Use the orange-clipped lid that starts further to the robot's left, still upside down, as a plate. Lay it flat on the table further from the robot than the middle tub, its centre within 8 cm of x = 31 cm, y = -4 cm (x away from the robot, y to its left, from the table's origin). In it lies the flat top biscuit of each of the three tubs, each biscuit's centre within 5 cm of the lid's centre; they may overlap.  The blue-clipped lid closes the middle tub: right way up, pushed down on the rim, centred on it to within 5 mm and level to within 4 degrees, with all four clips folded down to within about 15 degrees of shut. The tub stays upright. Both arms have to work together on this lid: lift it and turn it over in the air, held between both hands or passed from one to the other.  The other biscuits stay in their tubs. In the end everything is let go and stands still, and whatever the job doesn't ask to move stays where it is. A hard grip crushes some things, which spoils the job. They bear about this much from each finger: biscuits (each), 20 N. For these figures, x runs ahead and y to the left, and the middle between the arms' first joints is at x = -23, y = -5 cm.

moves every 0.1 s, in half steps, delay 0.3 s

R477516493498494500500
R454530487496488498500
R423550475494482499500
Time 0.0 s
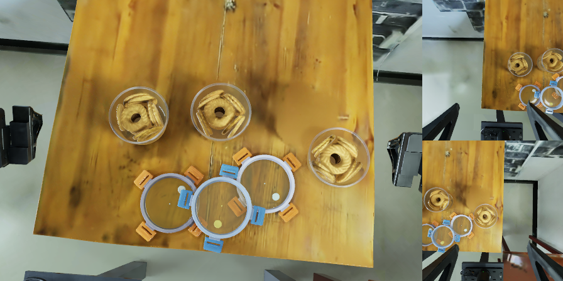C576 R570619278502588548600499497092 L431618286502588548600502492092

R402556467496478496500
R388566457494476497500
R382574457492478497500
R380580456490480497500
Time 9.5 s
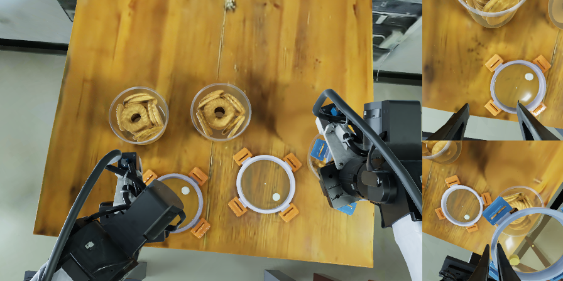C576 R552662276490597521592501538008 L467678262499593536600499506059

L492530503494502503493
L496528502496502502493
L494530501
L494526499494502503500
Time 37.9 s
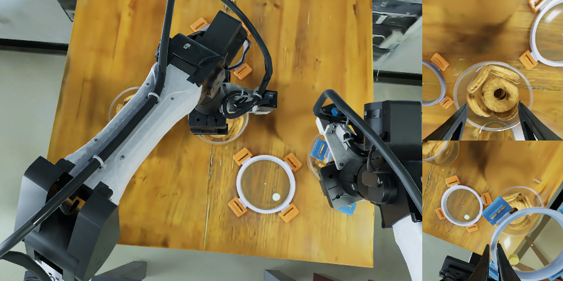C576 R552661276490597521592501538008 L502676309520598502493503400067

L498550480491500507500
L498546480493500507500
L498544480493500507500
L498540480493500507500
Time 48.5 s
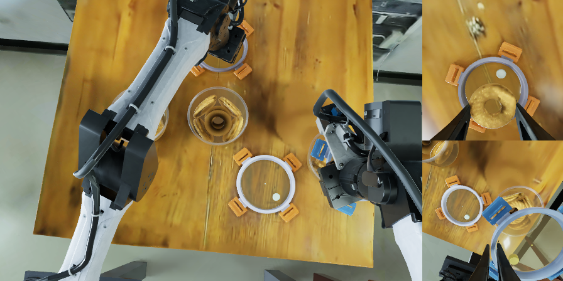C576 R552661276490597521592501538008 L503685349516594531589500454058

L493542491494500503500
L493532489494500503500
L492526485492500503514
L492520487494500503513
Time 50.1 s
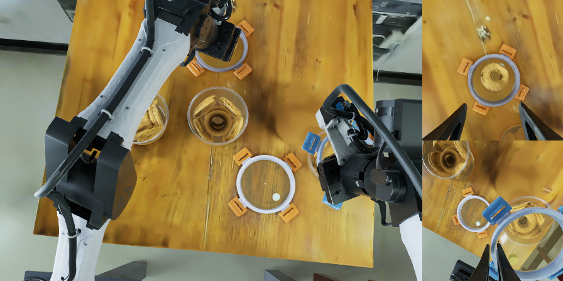C576 R546659279472592526591517537008 L497673344526590535591489459070

R396436520513498595493 L470418377466486411500
R395438512509496596493 L484410377470486411500
R396436504505494596493 L509406372473486408500
R397438496497490597493 L523408370473484408500
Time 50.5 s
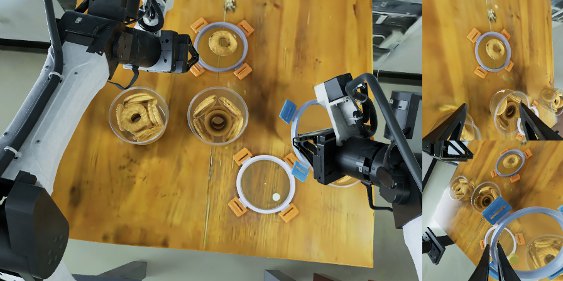C576 R534650290440568543580544542008 L482664327552581527585452478070

R404452485487486592493 L545414364469486407495
R413470480474484586493 L558420358465486407495
R430498484462484569493 L564428356457488410494
R447520494454486556493 L561440352444490414494
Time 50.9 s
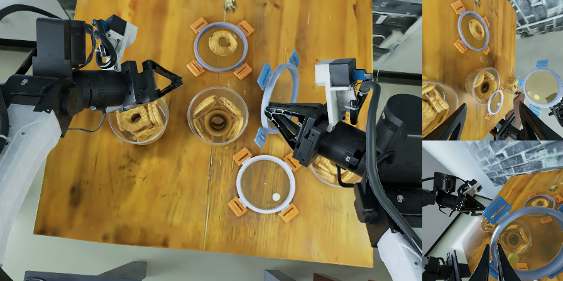C576 R520637299419522554555559559008 L481655310578555529559420493069

R468524500458492535493 L552462375439494429494
R484524500464496520493 L537482403437496445495
R492518499477500511493 L520494447450498468500
R494516499487500506493 L509496477466498482500
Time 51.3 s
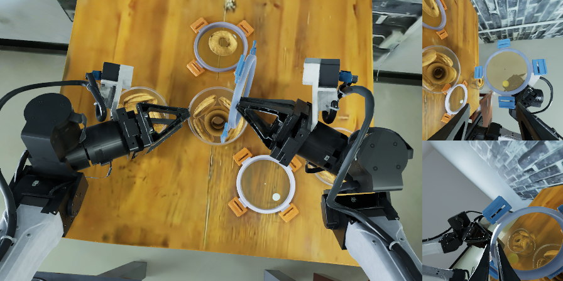C576 R510631298412493547529571564008 L489645294591520537524403494062

R494516499490500503493 L503492492483498492500
R494516499492500501493 L503490492493500495500
R494514501 L505490491
R496508500 L505492489
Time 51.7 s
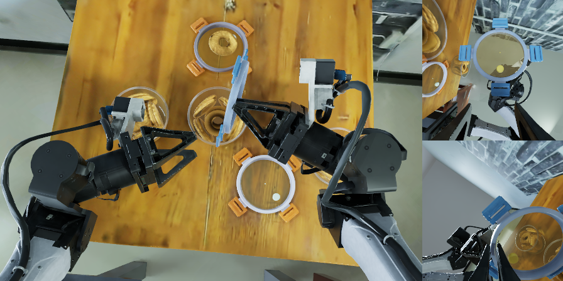C576 R508632297412492546521581555008 L493643282593508535501402519057

R498506500 L503492492
L502494496
L502496498
hold
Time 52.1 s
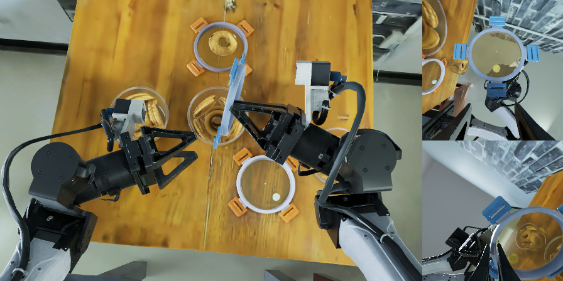C576 R508634297412493547521582553008 L493642282593507535499402522057

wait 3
L517500506500498502500
L536498512
L544498519498496504500
L540496530498494504500
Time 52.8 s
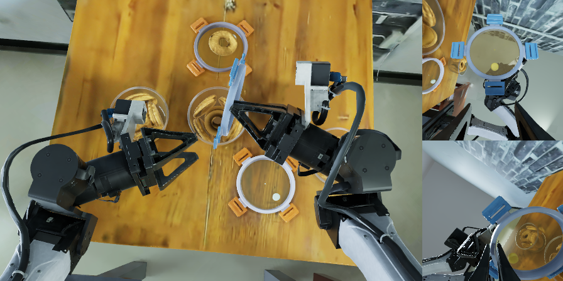C576 R508634297412493547521582553008 L494642281594507534499402521057

L534484536502492504500
L522484532502492502500
L517486528502494502500
L517488526
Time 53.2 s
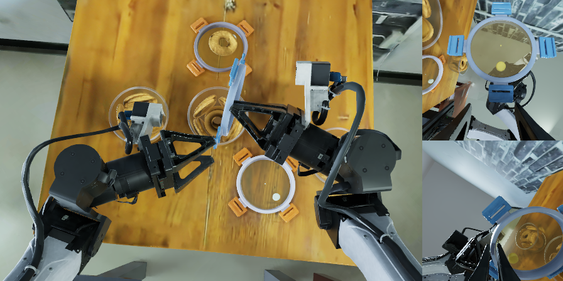C576 R508634297412493547521582553008 L500643280594509533501403523057

L521488526
L517488522
L517486522
L519482522
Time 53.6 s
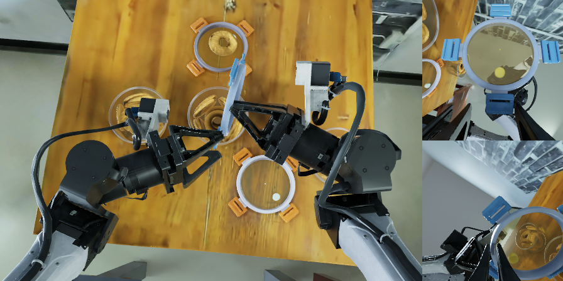C576 R508634297412493547521582553008 L503644283593511535502403523057

L521482524
L517482522
L510482519
L506482517
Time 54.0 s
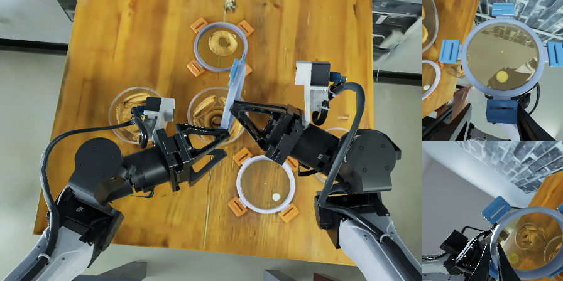C576 R508634297412493547521582553008 L506644283593511535503403524057

L506480517504500498487
L506480515504500498487
L506484515502500498494
L505492509
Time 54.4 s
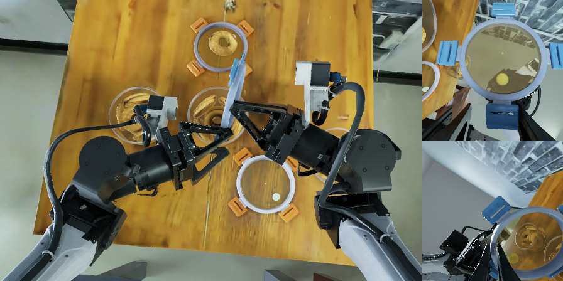C576 R508634297412493547521582553008 L506645284593512536503403523057

L503492508
L500494504
L500496502500500500488
L500500500500500500488
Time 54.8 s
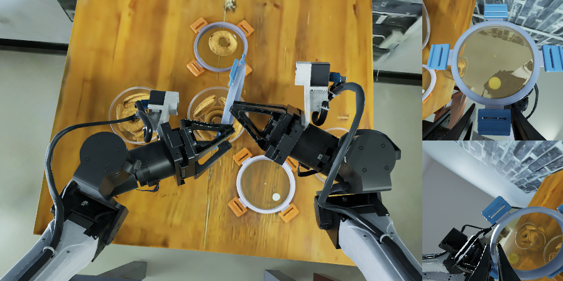C576 R508634297412493547521582553008 L507643286593510536502403522045

L500500500500500500493
hold
hold
hold
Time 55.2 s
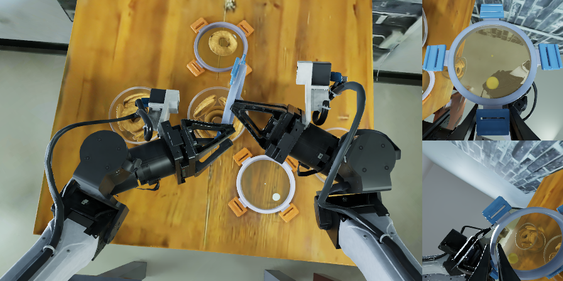C576 R508634298413493548521583551008 L507642286593510536502402522036

L500498500500500500507
L498498500500500500490
hold
hold
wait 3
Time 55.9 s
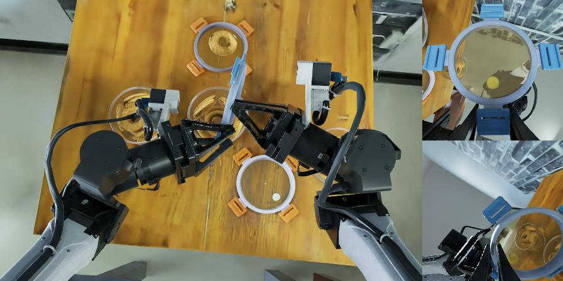C576 R508634298413493548521583551008 L507642286593510536502402522035

hold
hold
R500498498502498500523
R500498498502498500523
R500498500498500502516
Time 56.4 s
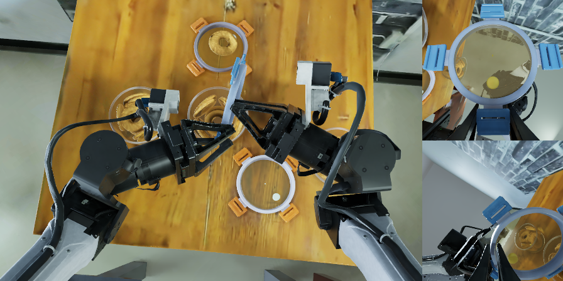C576 R508634298413493548522583552008 L507642286593510536502402522035

R503500508495504505500
R526502501493506505500
R549508490490508503500
R571516484496502496500
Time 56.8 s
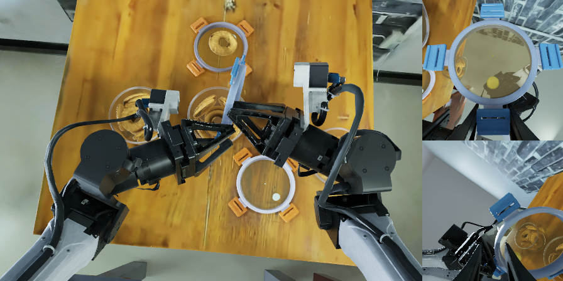C576 R507634296411493545521580556029 L507642286593511536502403523035

R582518478503496490500
R572532494515482472495
R557542507525468459495
R547526525553458450494 L495506505509502509490
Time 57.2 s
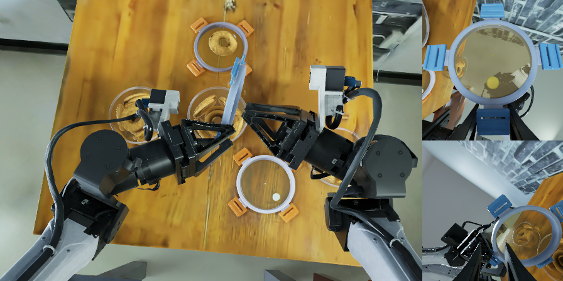C576 R513634296412492546522580555029 L507642286593511536502403523035

R547514537584452444500 L489512507518506520490
R551522544594448439494 L481522510532514535490
R563536553599442432495 L475524511545520543490
R571544560604434424493 L473524511558528550490
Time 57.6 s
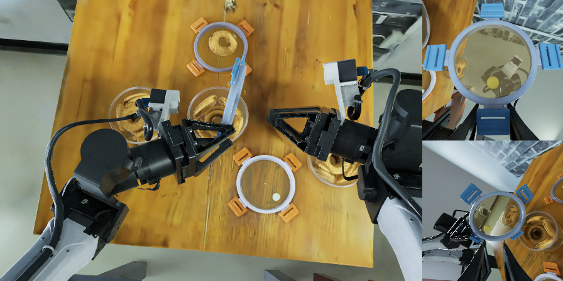C576 R523644297407511534528583549023 L507643286593513536505403523035

R578554565607428415495 L475524511567532553490
R582564567608420409494 L475526513571536556490
R584576565606416405500 L474534517571536558490
R583582559598416410500 L472544521569536560490
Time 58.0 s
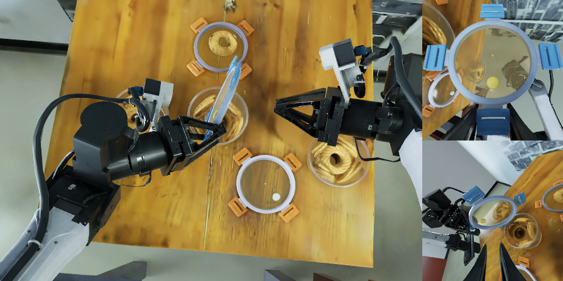C576 R527646303405522522531568566015 L502649288590531531530405510035

R580582551583426418500 L471552526568534563490
R566570533559446437500 L469554528566532565490
R552552518537464451500 L465554528564532565490
R535536508516478468500 L463556528562530567490
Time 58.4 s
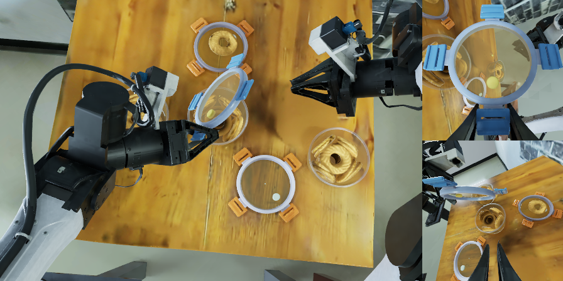C576 R535652314414550507522523595009 L498653289583548527554419477035

R525526503504490481500 L465558526558530568490
R516522500497496490500 L466560522554530568490
R512518497493500495500 L466562520552528568490
R510514497493502495500 L474572515541524560490
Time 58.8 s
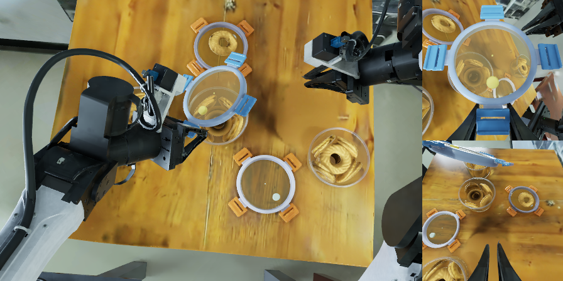C576 R541658318426567506505497600009 L492658293570563534569451447035

R510514497494502497500 L481586506532518549490
R508512497494502497500 L487602491512512537490
R504508498 L490608481497506527490
L492584481492502517490
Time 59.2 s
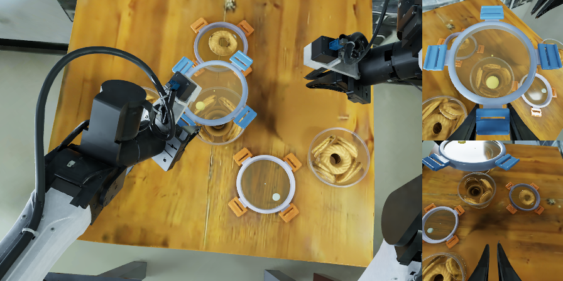C576 R542659318428569505503496600009 L489661299557569546570490429035

L492564479489502511490
L492550479491502509490
L493548479491502507490
L493548479489502507490
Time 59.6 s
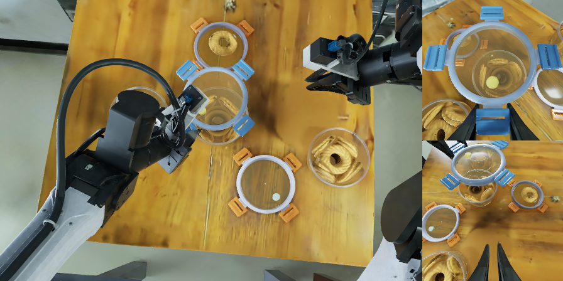C576 R543660317429570503503498600009 L488669299551571548568501427035

L493548479489500507490
L496540482491500505490
L497524488494500503490
L500508496
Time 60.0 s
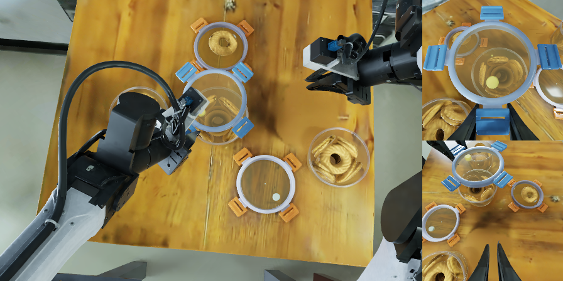C576 R543660317429570503503498600009 L488671299550572547568502426035

hold
hold
hold
hold
